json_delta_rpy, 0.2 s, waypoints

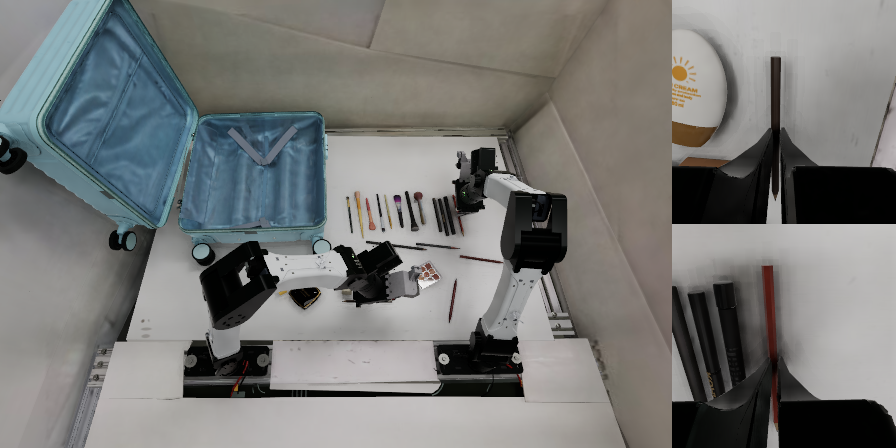R 432 -338 18, 41 2 -91, 4 -100 -1, 6. L 148 -50 37, 0 -43 -90, -100 1 0, 6. Camera -168 40 965, 51 0 -86, -1 -100 0

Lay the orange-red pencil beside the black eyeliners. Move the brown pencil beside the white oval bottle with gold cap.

{"right": {"grip": 0.00}, "left": {"position": {"x": -2.4, "y": -2.0, "z": -13.2}, "rotation": {"roll": -0.6, "pitch": -0.4, "yaw": 1.0}, "grip": 0.00}}
